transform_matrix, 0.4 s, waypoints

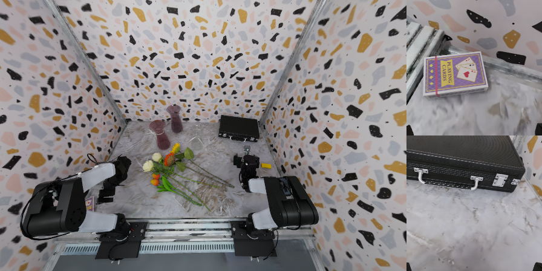R 372 -337 94, 88 -26 -39, -20 -96 19, 98. L 160 461 77, -22 78 -58, 95 32 7, 98. Camera -54 -52 793, 64 -3 -76, -1 -100 2
right matrix: 0.425 -0.196 0.884 0.372 0.090 -0.962 -0.257 -0.337 0.901 0.189 -0.392 0.094; gripper: 0.098
left matrix: -0.238 0.945 -0.224 0.160 0.537 0.320 0.781 0.461 0.809 0.065 -0.584 0.077; gripper: 0.098

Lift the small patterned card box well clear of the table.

left matrix: -0.245 0.906 -0.346 0.141 0.528 0.424 0.736 0.473 0.813 -0.003 -0.582 0.076
